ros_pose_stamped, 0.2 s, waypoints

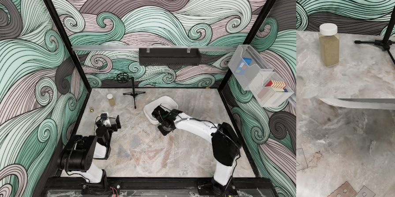R 305 -58 92, 33 -6 -94, 54 -81 24, 40. L 366 302 122, 99 4 -13, 5 -100 7, 94. Camera -121 54 884, 65 1 -76, 1 -100 0
right_pose: {position: {x: 0.3049, y: -0.0577, z: 0.0917}, orientation: {x: 0.938, y: 0.302, z: 0.149, w: 0.079}}
right_gripper: {position: 0.0398}
left_pose: {position: {x: 0.3660, y: 0.3018, z: 0.1220}, orientation: {x: 0.752, y: 0.040, z: 0.658, w: 0.009}}
left_gripper: {position: 0.0940}

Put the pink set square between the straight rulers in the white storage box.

right_pose: {position: {x: 0.2828, y: -0.0407, z: 0.1022}, orientation: {x: 0.896, y: 0.421, z: 0.136, w: 0.036}}
right_gripper: {position: 0.0450}
left_pose: {position: {x: 0.3660, y: 0.3018, z: 0.1221}, orientation: {x: 0.752, y: 0.040, z: 0.658, w: 0.009}}
